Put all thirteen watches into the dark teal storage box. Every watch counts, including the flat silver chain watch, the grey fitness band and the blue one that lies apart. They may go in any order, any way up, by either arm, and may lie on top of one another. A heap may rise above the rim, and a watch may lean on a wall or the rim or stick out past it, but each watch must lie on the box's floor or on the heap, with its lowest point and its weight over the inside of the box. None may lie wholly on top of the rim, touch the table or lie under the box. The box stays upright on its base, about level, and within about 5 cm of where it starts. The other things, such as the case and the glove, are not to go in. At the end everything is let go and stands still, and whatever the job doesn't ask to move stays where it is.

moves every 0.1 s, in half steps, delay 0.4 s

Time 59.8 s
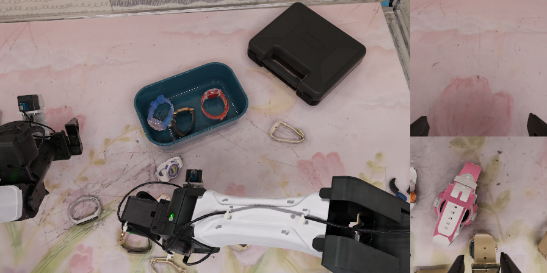C566 R493692284503599516600497498030 L415687345494551586600498508089

R500500500500500500492
R500500500500500500492
R500500500500500500493
R500500500500500500493
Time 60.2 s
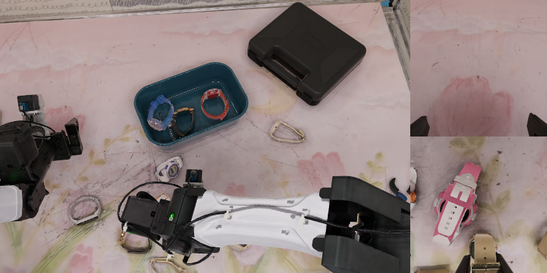C566 R493693284503599516600497498019 L415687345494551586600498508089

R500500500500500500495
R500500500500500500495
R516476495498500492506
R533454490495500486500
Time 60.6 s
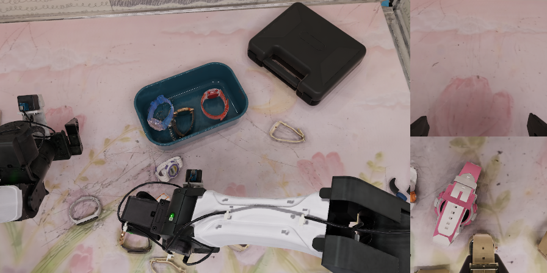C566 R493692284503599516600497498015 L415687345494551586600498508089

R526414502497500486500
R509380517498500494500
R482384535502500506500
R473404544503498512500
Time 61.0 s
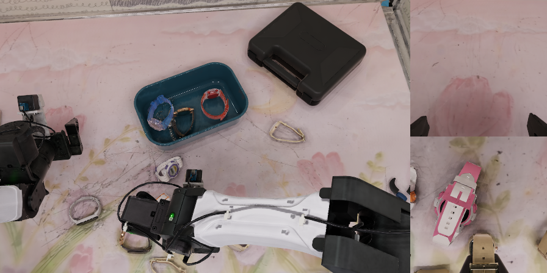C566 R493692284503599516600497498014 L415687345494551586600498508089

R488442527502496508500
R497466512500494504500
R504480500
R500480496
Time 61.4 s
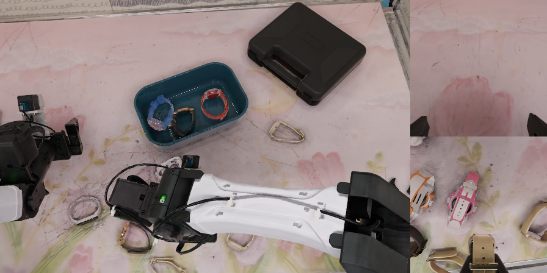C566 R492681286507599515600494497014 L415687345494551586600498508089

R498480496
R498480498
R496480498
R496482498
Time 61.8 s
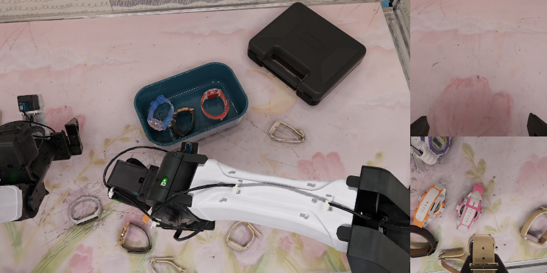C566 R491676291505599516600496496014 L415687345494551586600498508089

R496486498
R498490498
R498494498
hold
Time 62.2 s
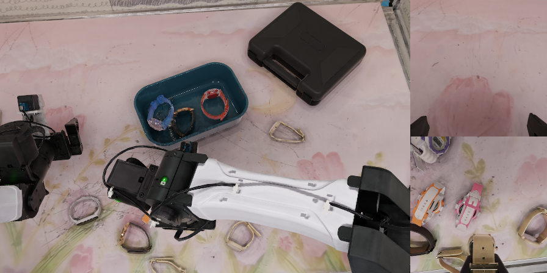C566 R491675291505599516600495497014 L415687345494551586600498508089

hold
hold
hold
hold
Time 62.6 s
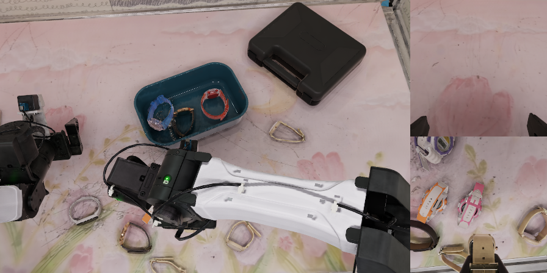C566 R491674290503599516600497498014 L415687345494551586600498508089

R499498520504508502500
R499494542506514504500
R501488584508524506500
R501486620509530509500
R503490650511534509500
R502504660512532505500
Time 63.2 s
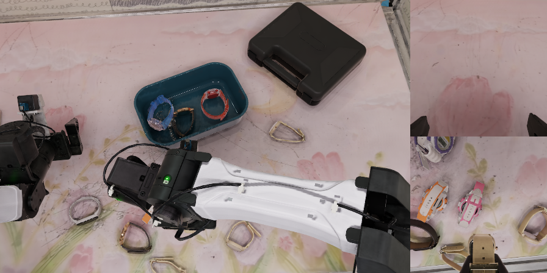C566 R491673291503599516600497497014 L415687345494551586600498508089

R504518663512532503500
R502522666512532505500
R502522666512532507500
R500522670512534507500
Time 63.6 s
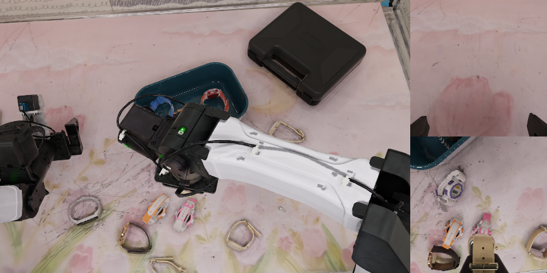C566 R491667309498598520598506480014 L415687345494551586600498508089

R500534666510532507500
R502544660508530506500
R507582621506528506500
R507612587502526506500
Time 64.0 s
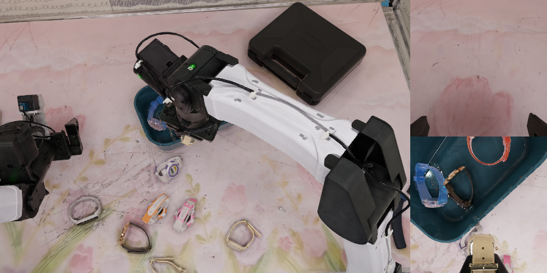C566 R492667336497597526592513462014 L415687345494551586600498508089

R503624542500520504500
R490624525500514504500
R487608515502508502500
R485588517502506502500
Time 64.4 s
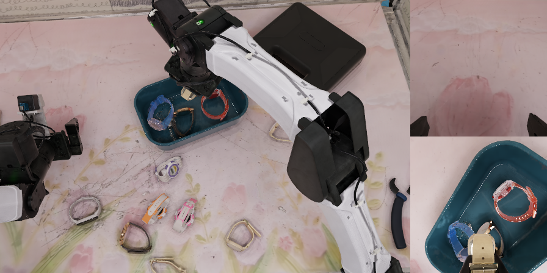C566 R493670361495595532584521449014 L415687345494551586600498508089

R487564515502504502514
R489550511502504502513
R496546506500504500508
R498546502
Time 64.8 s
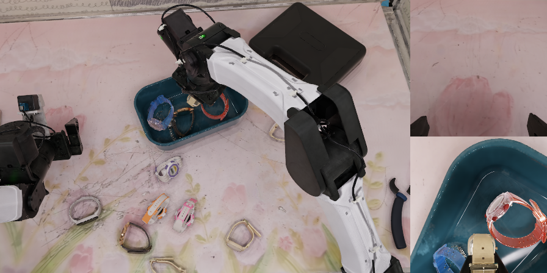C566 R495683363497595531581521445014 L415687345494551586600498508089

R500544500
R500542500496504498500
R500540498496504496500
R502532498
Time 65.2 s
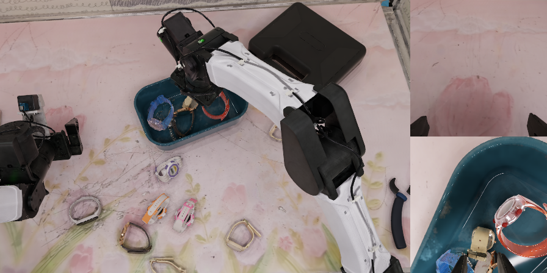C566 R493685365495594534580524445026 L415687345494551586600498508089

R502518498
hold
R498494502
R500494502
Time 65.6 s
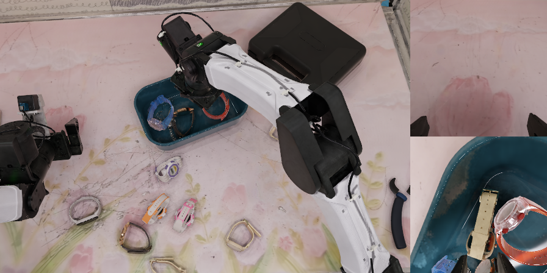C566 R493689365496594533579523444026 L415687345494551586600498508089

R500496500
R500496500
R500496500
R500496500
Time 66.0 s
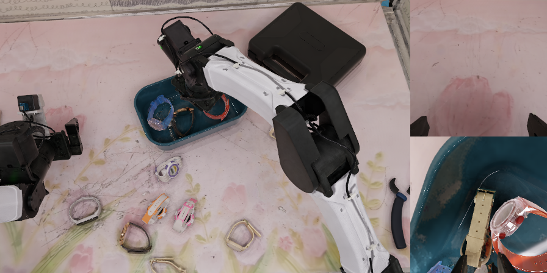C566 R493691365497595532579522443026 L415687345494551586600498508089

R500496500
R500496500
R500496500
R498476504504500504500
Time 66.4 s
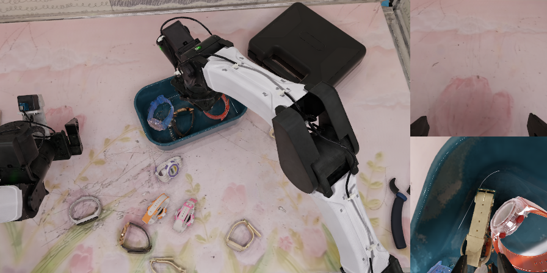C566 R493690365497595532579522443026 L415687345494551586600498508089

R496456506506498506500
R500414502511498509500
R502374496517498513500
R517370445511496509500
R531388394502496502500
R541438346489492491508
R542476330481492485508
R547498329481492483513
R550498331483492483509
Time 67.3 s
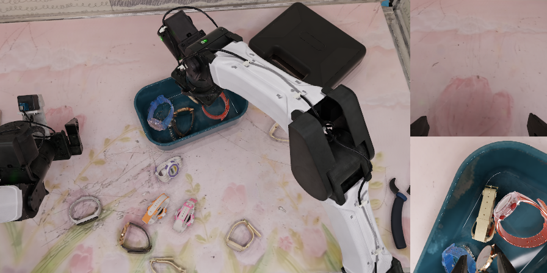C566 R494678362494593537579527445026 L415687345494551586600498508089

R552492335487492487513
R552490337489492489509
R554500339489492489514
R554512339487492487509
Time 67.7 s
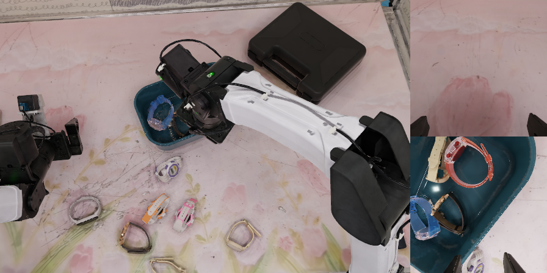C566 R500675335499596528584516449040 L415687345494551586600498508089

R553522349487494487513
R551528361487496489509
R543524394489498491506
R535518422488500493500
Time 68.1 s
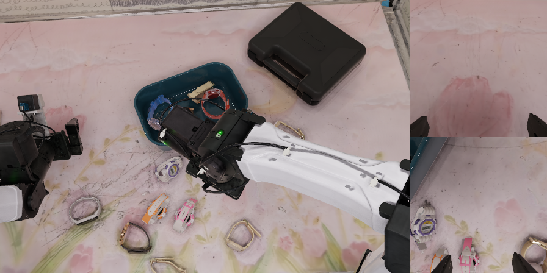C566 R505675311502597523589509455054 L415687345494551586600498508089

R523508457490504495500
R518502475492504498500
R515498485494504498500
R517498485494502498500
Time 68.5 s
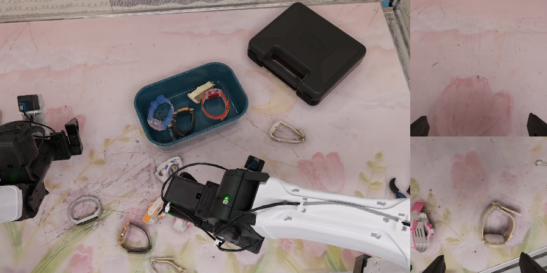C566 R511680288507598518593500462067 L415687345494551586600498508089

R517496487494502498500
R517496487494502498500
R515498489494502498500
R510498493
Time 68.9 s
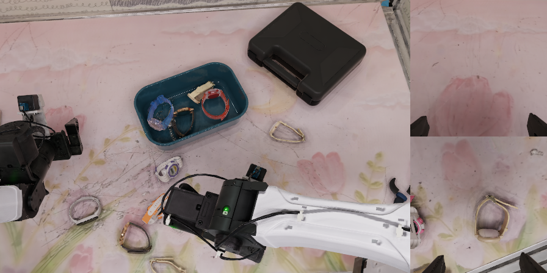C566 R512681284508598517592499461067 L415687345494551586600498508089

R506500494
hold
hold
hold
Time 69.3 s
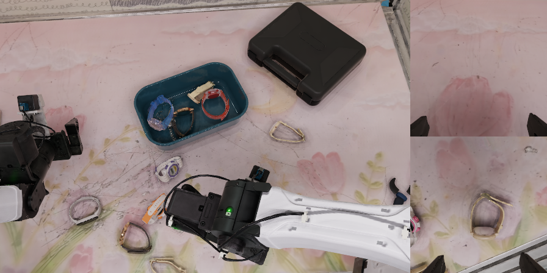C566 R513680283509598515592498461067 L415687345494551586600498508089

hold
R490518507504504506500
R481536513505508512500
R481562517505512514500
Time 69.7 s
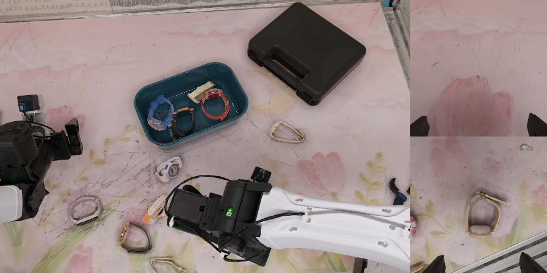C566 R514680282510599514592496461067 L415687345494551586600498508089

R479576521505514514500
R485578519504510508500
R489576517502506504500
R495558514500502500500
R499542510500502498500
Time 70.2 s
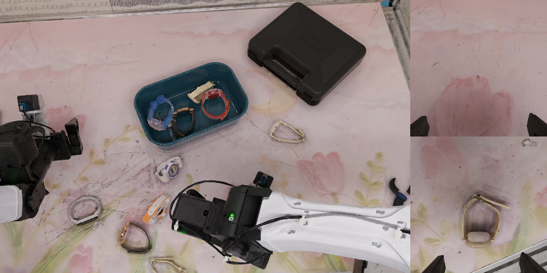C566 R515685282509599514591497459067 L415687345494551586600498508089

R496524508500500500495
R494516508500500500495
R494512508500500500492
R496512506500500500492
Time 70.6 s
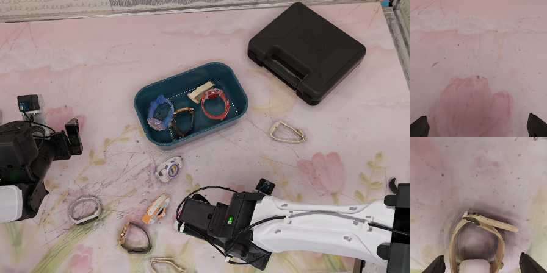C566 R517697283510599513589497455067 L415687345494551586600498508089

R496510506500500500492
R496510506500500500492
R498510504500498500492
R498506502500498500492
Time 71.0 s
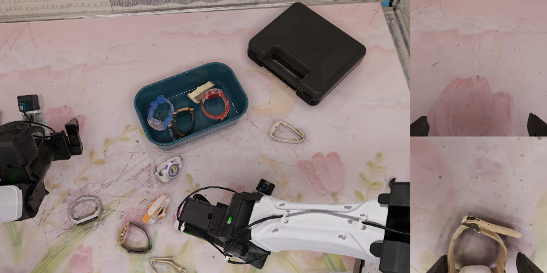C566 R517698283510599513589497454059 L415687345494551586600498508089

R500502502500498500492
R500502500500498500492
R500502500500498500495
R500502500500498498495
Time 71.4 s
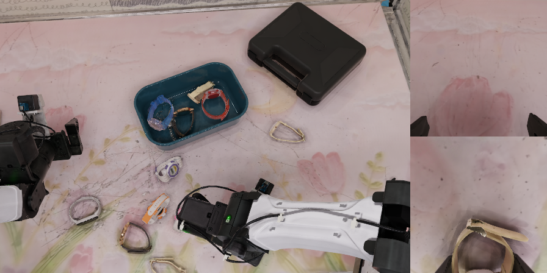C566 R516699284510599513589497454049 L415687345494551586600498508089

R518476493497498490506
R537452488495500482500
R528410498495500486500
R509376513498500494500
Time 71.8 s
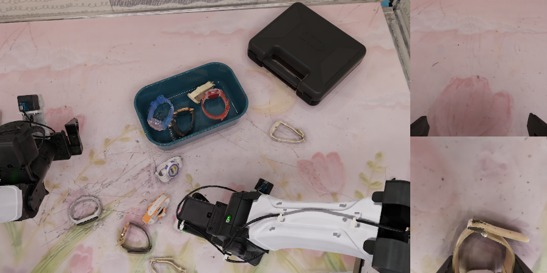C566 R516699284510599513589497454047 L415687345494551586600498508089

R478382535504500506500
R465408544505500510500
R484450527
R499474512
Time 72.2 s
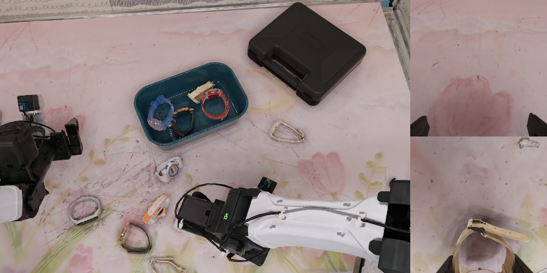C566 R518694283516598511589491455047 L415687345494551586600498508089

R506486500
R504488500
R502486500
R500486502
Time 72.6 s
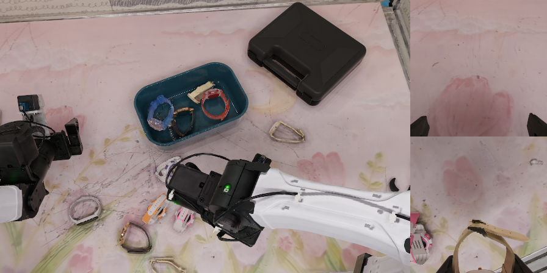C566 R513681290509599514589498454047 L415687345494551586600498508089

R498486502
R498490502
R500494502
hold
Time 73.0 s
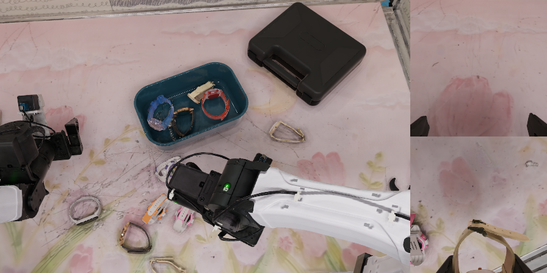C566 R514681289511599513589496455047 L415687345494551586600498508089

hold
hold
hold
hold
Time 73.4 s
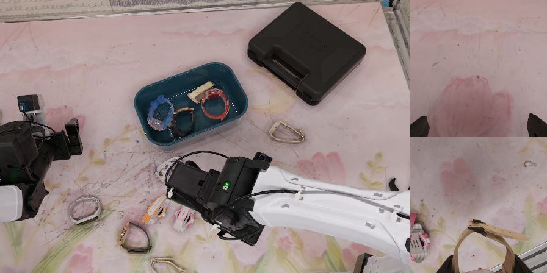C566 R513680289511599513589496455047 L415687345494551586600498508089

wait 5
R495492522
R493486542502500504500
R489478585
R489478614502494500500
R483486639500490496500
R483494647500486494500
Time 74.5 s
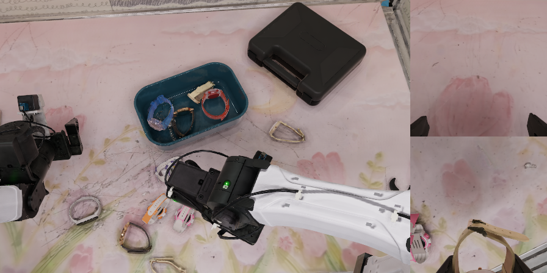C566 R513679291510599514589497454047 L415687345494551586600498508089

R485504651498484494500
R485510653498484494500
R485514653498484496500
R481520651496484496500
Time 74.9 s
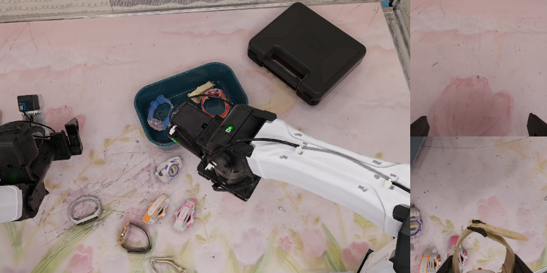C566 R511673308506598517587503450047 L415687345494551586600498508089

R484542629496486496500
R485562609494486496500
R492588562490488495500
R492600534490490497500
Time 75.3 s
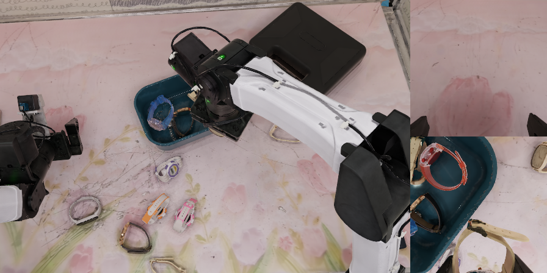C566 R507671339506598521587505452047 L415687345494551586600498508089

R493590512492492500500
R488578503496492502500
R488562503496494502514
R488548501496494502513
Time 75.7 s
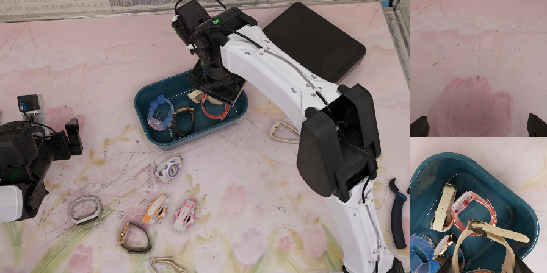C566 R506676357506597522589505454047 L415687345494551586600498508089

R488540501496496502508
R490538499494496502500
R492538498494496502500
R492538496494496502500
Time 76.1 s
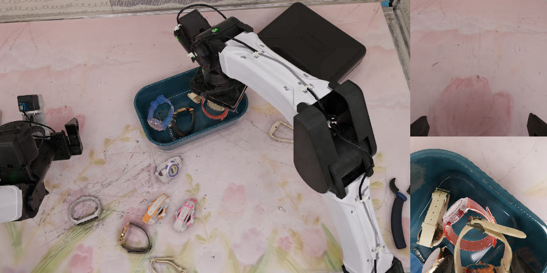C566 R506683359508598521589503455055 L415687345494551586600498508089

R494536494494496502500
R496526494494498502500
R496512496
hold
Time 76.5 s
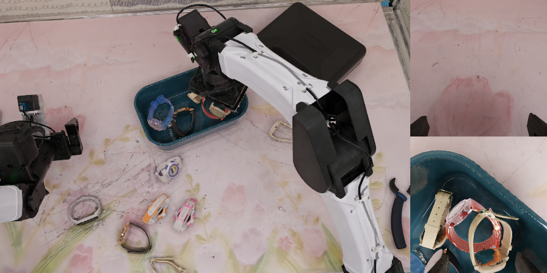C566 R506684359507597521590503456059 L415687345494551586600498508089

hold
R500496502
R502496502
R502496502
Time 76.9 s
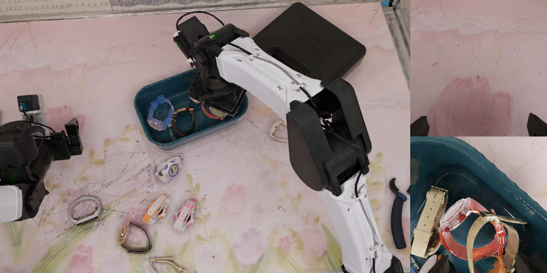C566 R505689359506598519590503457059 L415687345494551586600498508089

R500496500
R500496500
R500496500
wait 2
R498478504504500502500
R498460506508500504500
R500422502514500507500
R502384498519498511500
R491384447513498509500
R480404395506498502500
R465450348494498494500
R456488329485498487500
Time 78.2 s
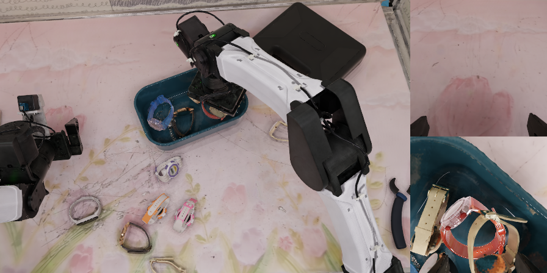C566 R505687358505598519590504457059 L415687345494551586600498508089

R460502333487502487492
R472500340491506489492
R475498344496508494492
R473498350500510496500
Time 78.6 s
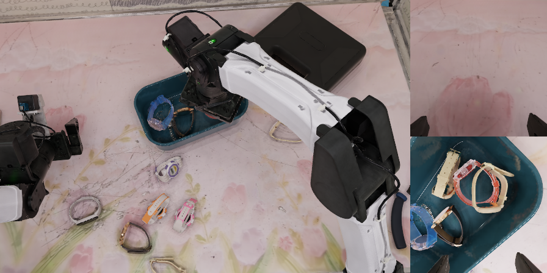C566 R500674343502598522592507462059 L415687345494551586600498508089

R474510362502510498494
R475520376502510498495
R485518413504510500500
R488510441506510502500
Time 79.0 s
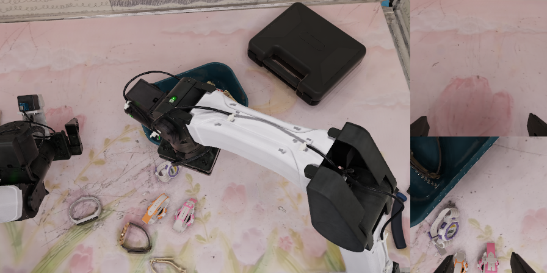C566 R492677316507599514594498466050 L415687345494551586600498508089

R495500476506512504500
R500492492506510504500
R504490498506508502500
R506490498504506502500
